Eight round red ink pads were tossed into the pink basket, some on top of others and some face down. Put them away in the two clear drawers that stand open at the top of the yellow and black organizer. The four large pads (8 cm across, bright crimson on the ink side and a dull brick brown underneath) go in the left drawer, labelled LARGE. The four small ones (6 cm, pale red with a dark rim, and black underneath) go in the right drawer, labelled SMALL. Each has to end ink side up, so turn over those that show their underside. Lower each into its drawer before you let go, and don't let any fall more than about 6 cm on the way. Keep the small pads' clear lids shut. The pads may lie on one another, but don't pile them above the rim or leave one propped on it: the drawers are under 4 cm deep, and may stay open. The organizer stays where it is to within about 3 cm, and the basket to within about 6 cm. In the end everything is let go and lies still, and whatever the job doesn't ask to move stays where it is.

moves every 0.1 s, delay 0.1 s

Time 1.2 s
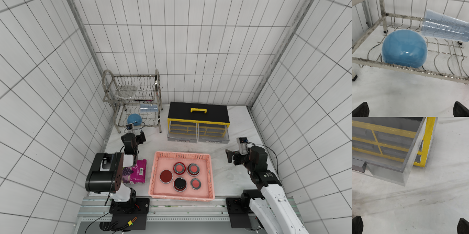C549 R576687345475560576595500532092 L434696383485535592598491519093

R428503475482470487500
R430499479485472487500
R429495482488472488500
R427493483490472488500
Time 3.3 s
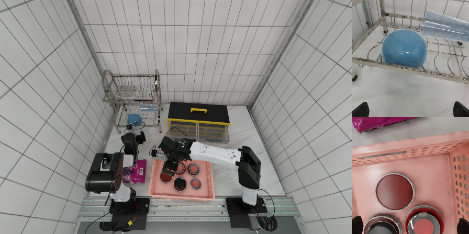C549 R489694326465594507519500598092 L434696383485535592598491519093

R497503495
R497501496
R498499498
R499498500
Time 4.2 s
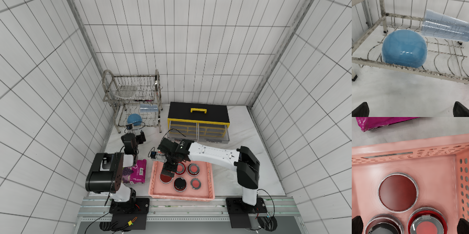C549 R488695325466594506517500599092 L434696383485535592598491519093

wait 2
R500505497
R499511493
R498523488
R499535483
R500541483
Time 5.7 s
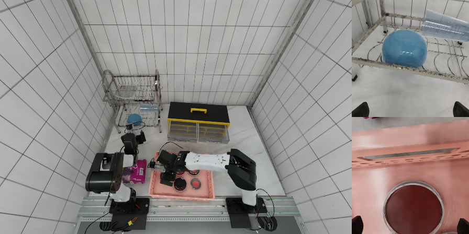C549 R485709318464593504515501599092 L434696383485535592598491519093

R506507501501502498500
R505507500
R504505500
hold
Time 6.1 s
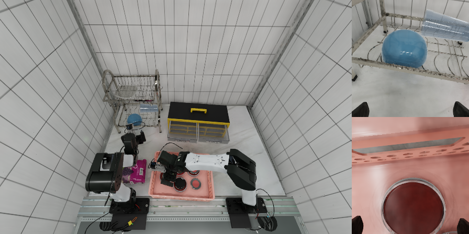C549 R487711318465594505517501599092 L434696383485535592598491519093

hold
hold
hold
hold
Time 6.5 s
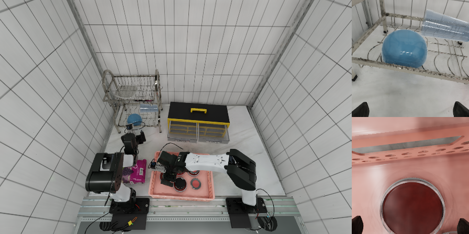C549 R487712318465594505517501599092 L434696383485535592598491519093

R501503500 L503498498501501499500
R501506500 L505495496501501498500
R501513500 L510489490502502495500
R501518501 L515484485504503493500
R500521501 L521479480505505490500
R499520501 L525479477504506488500
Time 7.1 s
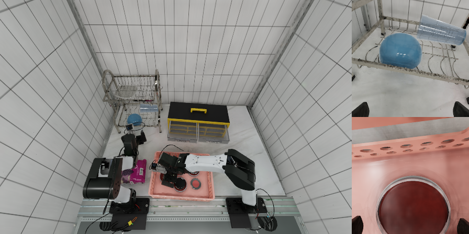C549 R488717317466594505517501599092 L438690379489531594598486516093

R497513502 L527478475503506487500
R496506503 L528479474503507487500
R498505502 L527483474501507486500
R500505501 L526487473500507486500
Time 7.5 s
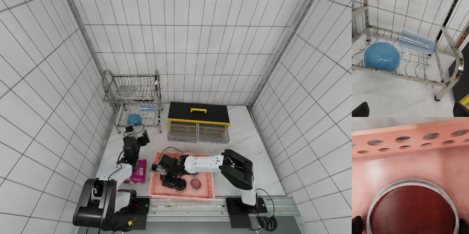C549 R487719318465593506517500599092 L447679372500523597596472506093

R501505501 L526488473499507487500
R502505501 L527488473498507487500
R502505501499500499481 L526488474498507487500
R502505501499500499481 L525488474497506487500
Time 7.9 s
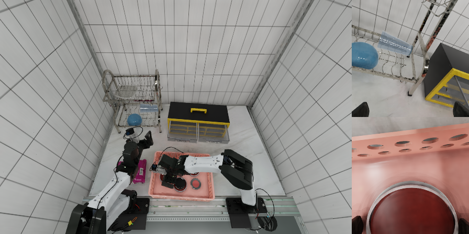C549 R486719318464593506517500599083 L457671364513517598591459495093

R503505500499500498490 L523487475497506487500
R503505500499500498493 L522484476497505487500
R503499500499500499493 L522479477498507484500
R504494500499500499493 L523475477498510480500
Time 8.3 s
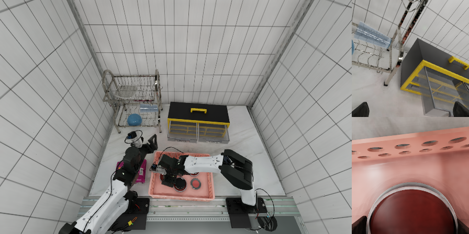C549 R486719318464593506517500599081 L467666355527515595583447485093

R508479501499502505490 L525473475496516474500
R513463502499505511490 L530473473493522469500
R522441502500508524490 L537472470489529466500
R522417508502511537490 L540472468486534464500
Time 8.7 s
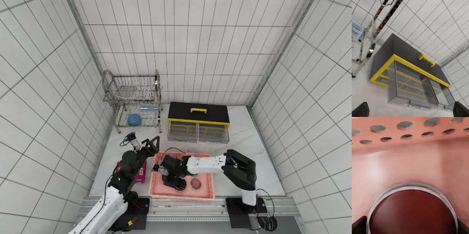C549 R492717317461592506520502598081 L475657347547507588561426473093

R519399513505512550490 L542472466483538464500
R513390516508512558490 L545470464481541465500
R510386515511508562490 L548469465480543467500
R511384514514506563490 L549468466480544469500
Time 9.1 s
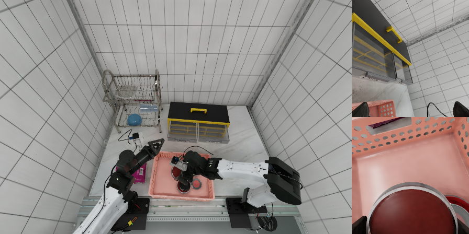C549 R506696319428568517532509594081 L488654339576503565523405477093

R513379513518502563490 L549470468481543473500
R518375511522500563490 L548469468483543476500
R519379508525497557490 L544468470487537481500
R521384503527495551490 L537466474492530485500
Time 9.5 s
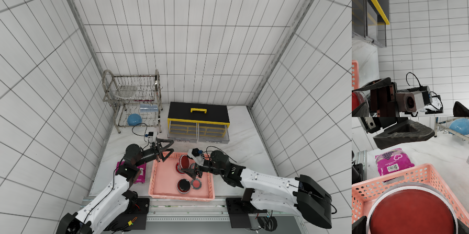C549 R513673325407522530533513594081 L503655334595498531497400503093

R518400498525494541490 L526466479499520488500
R516415493522494533490 L518468484503512491500
R511435489517495523490 L508477491504506494500
R508452490513496516490 L503483496504502496500
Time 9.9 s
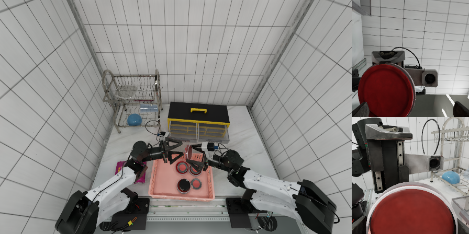C549 R516656327404492528528508596081 L511650329598492516491401509093

R507465492509498511490 L501487499504501497500
R506471494507499509490 L501488500503500497500
R506474495506499508490 L500489500503500497500
R506475495506500508490 L500489501503500498500
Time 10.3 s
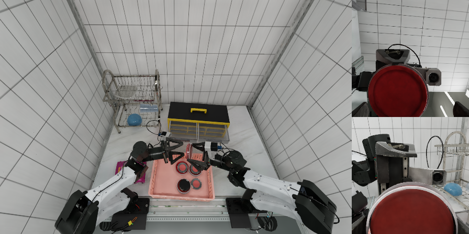C549 R516652326404485525525506597081 L511648328599490514489401509093

R506478496506500507490 L500490501503500498500
R505483497504500505490 L500493500
R502491499502500502490 L500498500
R500497500
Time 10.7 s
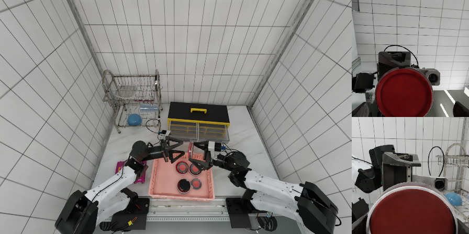C549 R518646324405478524524502597081 L511645328598488514487401506093

hold
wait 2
L502502499
L504503498
L507504498
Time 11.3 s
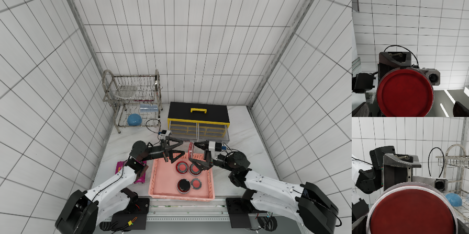C549 R518647325405478524524502597081 L511646328598488513487401506093

L509505498
L509504500
L507503502501497500500
L504501504502497500500
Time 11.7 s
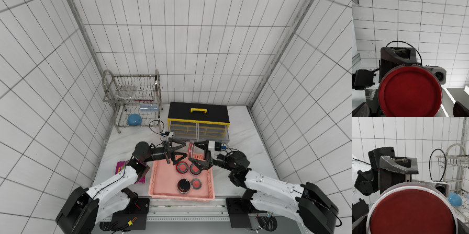C549 R518646325405479524524503597081 L514647326599489511488401508093

L501500505502496500500
L500500504502497500500
L500499504502497500500
L500499503502497500500
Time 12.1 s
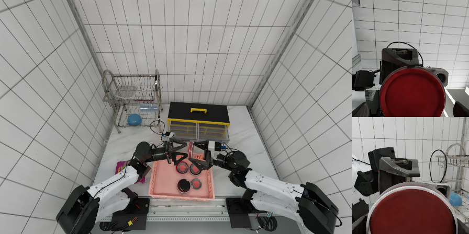C549 R518646325405479524524503597081 L515647326599489511488401508093

L500499503502497500500
L500499502
L499499502
hold
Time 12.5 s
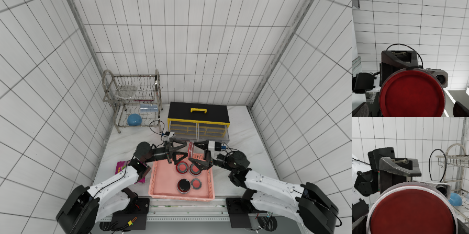C549 R518646325405479524524503597081 L515647327598489514488401506093

hold
hold
L502500499
L505500498
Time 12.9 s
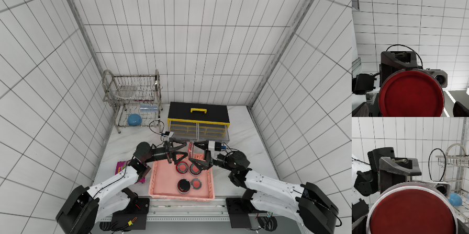C549 R518646325405479524524503597081 L515647327598489514488401506093

L508499498
L511499498
L512500499
L513502500
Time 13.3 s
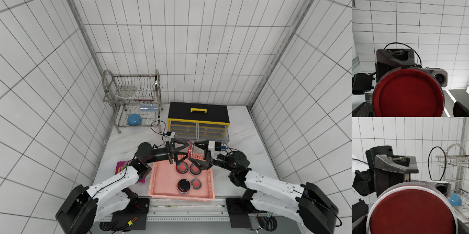C549 R518646325405478524524503597081 L518645325598488513487401505093

L511503502
L508503503
L505504504
L503504503
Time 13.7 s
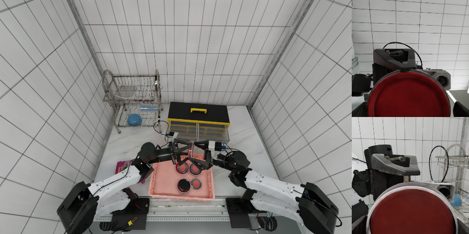C549 R518646325405478524524503597081 L521645325598488513487401505093

L502504502499500501481
L502504502499500501481
R500502500 L501502501500501500489
R500503501 L501501501500501500492
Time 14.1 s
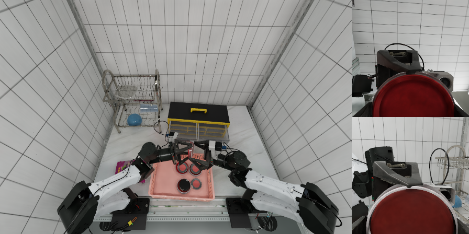C549 R518645325405478524524502597081 L521646325598489514488401506082

R500503501 L501502500500501500493
R500503500 L501501499500501500493
R500502500
R500503500
R500503501
R500503500
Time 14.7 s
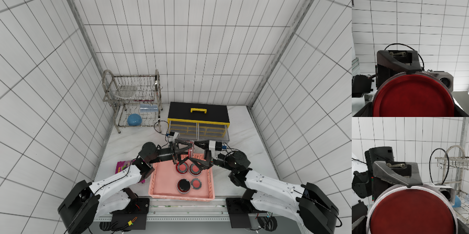C549 R518645325405478524524502597081 L521646325598489514488401506081

R500502500
R499502500
R500503500
R500502500
R500502501499500500514
R499502500499500500512
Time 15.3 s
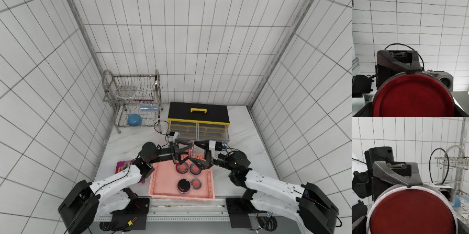C549 R518645325406478524524502597082 L521646325598489514488401506081

R499502500499500500509
R499502500
R504501498 L496499500
R508500496 L494500501
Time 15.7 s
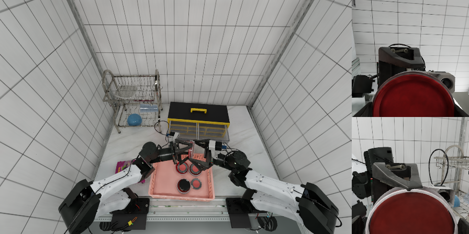C549 R518646325406478525525502597091 L521646326598489514488401506081

R514502492498500498500 L492503506504497504490
R517507488495500495500 L490506513507494507490
R514522487488501489500 L492510523513490514490
R509539488481503482500 L495511530519488520490
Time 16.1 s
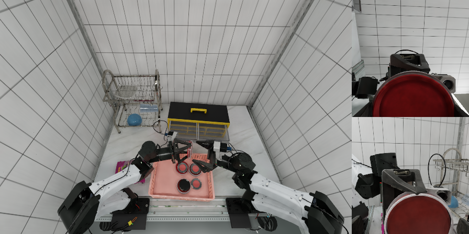C549 R523642322406477526526502596091 L519649329598495517494400502081

R498565493472506471486 L501514538525488529490
R490583497467508463486 L503521544529487536490
R487590500468510455492 L504532550529490543490
R490592503471512451500 L501541552529493548490
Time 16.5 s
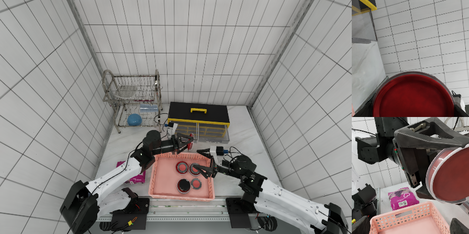C549 R521659319406511531533519592078 L522648341595514528522405476081

R493588505477511448500 L497545552527499550490
R496582506481509448500 L493545551526504552490
R496570511485506451500 L490543548524510552490
R495560515487503453500 L488540543523515552490
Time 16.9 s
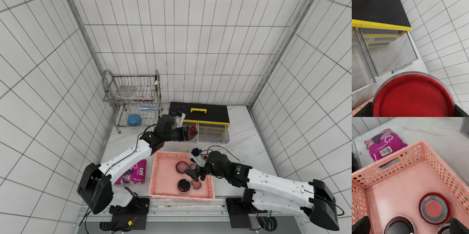C549 R515686321430565529551517584078 L525657359581547536559434453081

R493548519490500460500 L486538536519520551490
R492543519492497465500 L485537531516524551490
R498538514494496472500 L483537525512527549490
R502534511495496477500 L481538521509528547490
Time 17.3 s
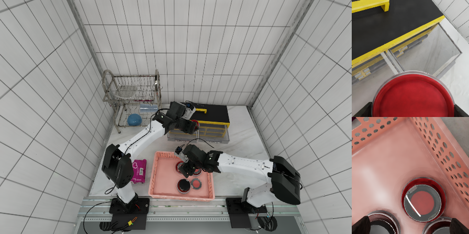C549 R509701328459588522556505582078 L526664373561572534567476430081

R505524505497496485500 L480538512504526541490
R506517502498497491500 L480536506501523536490
R506509500499497495500 L480531498499517526490
R504504500499498497500 L483526494498511519490
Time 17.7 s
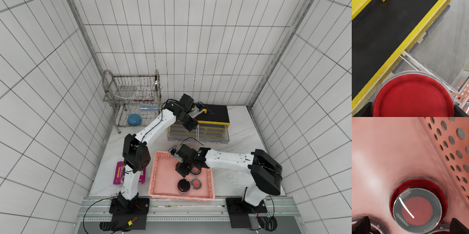C549 R510707329468593520555501583078 L525672380541587527553501415081

R504504500499498497500 L486518492497507512490
R504504500499498497500 L490512495497503508490
R504504500499498498500 L493509497498502505490
R503504500499499498500 L494507497498501504490
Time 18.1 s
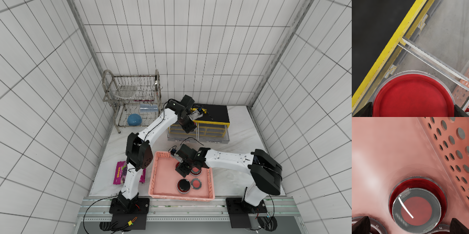C549 R510707330469593520554500584078 L522675378536590524548504412081

R503503499 L495506497498500504490
R502502498 L495506497498500503490
R501501498 L496506498498499503490
L497505498
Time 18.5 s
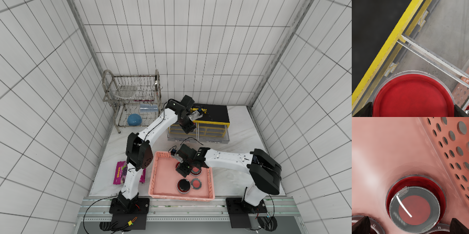C549 R511708330470594519554500584078 L521676378535591524548505412081

L498504499
L499502499
hold
hold
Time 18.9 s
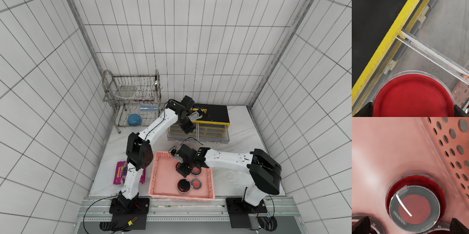C549 R511708330470594519554500584078 L521677378533591523548505412081

hold
R500502501 L502503500498500501490
R500505501 L503506501497500502490
R501512502 L505511501495500504490
R501517502 L505515500494500506490
R502521502 L505518498494500506490
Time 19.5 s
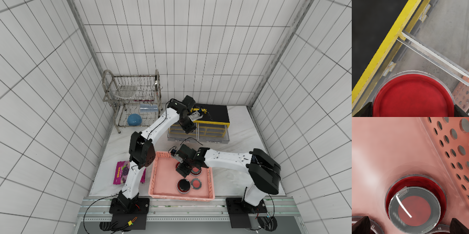C549 R511710330471594519554500584078 L522680379530593520548503412081

R502522502 L505520496493501506490
R501516502 L504518494494501505490
R500511502 L504516496495500504490
R500506501 L501512496496500503490
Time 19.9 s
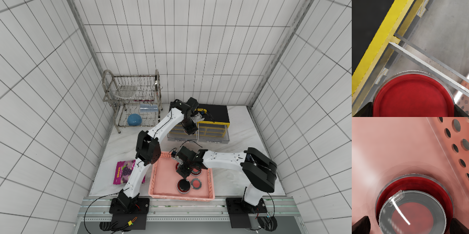C549 R511715330471594519554500584078 L524686379526596514546501411081

R500504501 L501509497497500502490
R501504500 L502506498
R502504500 L502504498
R502505500499499500476 L502502498
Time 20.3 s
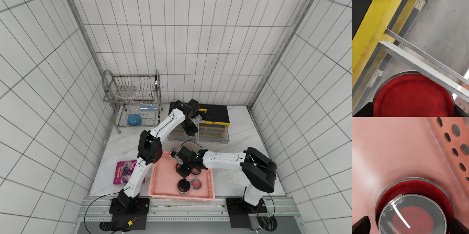C549 R511715330470594519554500584078 L524689379524596512546500411081

R502505500499499500476 L502501498
R502504499499499500487 L502501498499500500514
R502504499500500500493 L502501498499500500505
R502499498500500499493 L502501498
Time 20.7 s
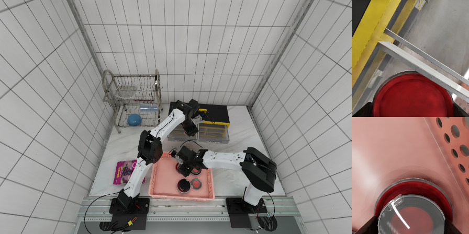C549 R511715331470593519554500584061 L524689379524596512546500411089

R502495498500500499493 L501502498
R506484499 L499498499500499500500
R510473500500501500490 L498494499
R521459501500504500490 L496481499503500498500
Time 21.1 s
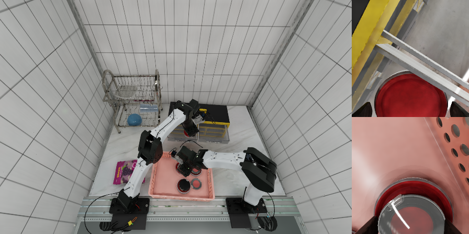C549 R512715330471594518554500584061 L525689378524596512546500411086

R527445505502506503490 L494468499505500496500
R537438507503507504490 L482453499507502495500
R545439507503509504490 L472438497508504494500
R553444505502509503490 L452431494507507495491
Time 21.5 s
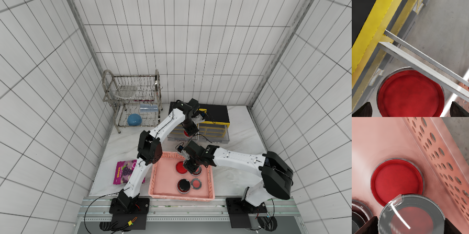C549 R523699333469592524561500579061 L523683378526596515545501411086

R556450502501509502490 L435435493504510498491
R555454504500509501490 L426446487501513501495
R551457507500508501490 L425456481499516503500
R540460521501508501490 L439471464498516504500
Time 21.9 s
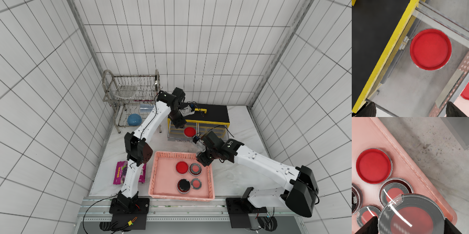C549 R540685338471591530571500570061 L501667379527595516541504409077

R530463532502508502490 L453479452498515503500
R518469548503508502490 L474495434498512502500
R509477559502509502490 L490507427499508501500
R503484565502509502490 L502518424500505500500
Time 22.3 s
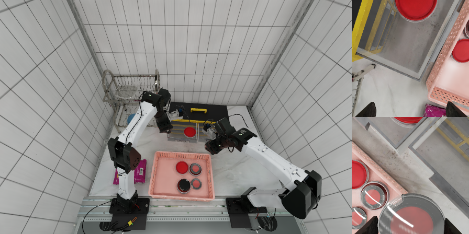C549 R549677351474590535579499562061 L489665364522597508533500405077

R500485566504510503490 L509522429503502499500
R499487556505509503490 L509524434504498499500
R498488548506508504490 L508526435504495499500
R498491532506506503490 L509527437504494499500
